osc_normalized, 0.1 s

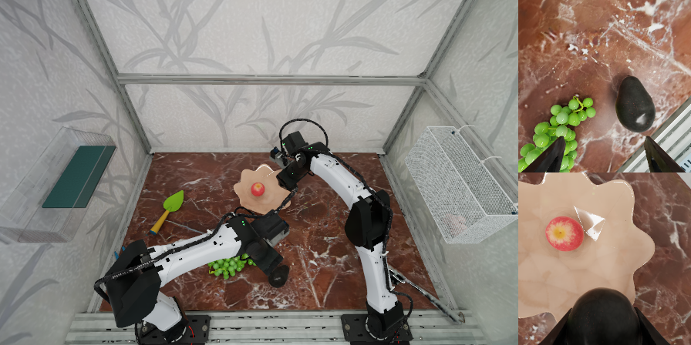R 470 -55 131, 30 22 -93, 69 -73 5, 57. L 180 30 109, 14 -27 -95, -75 -66 8, 77. Camera -124 65 893, 64 -2 -77, -1 -100 1

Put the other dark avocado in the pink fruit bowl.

[0.000, 0.012, -0.002, 0.000, 0.000, 0.000, 0.66, -0.032, -0.007, 0.002, -0.004, 0.004, 0.003, -0.67]
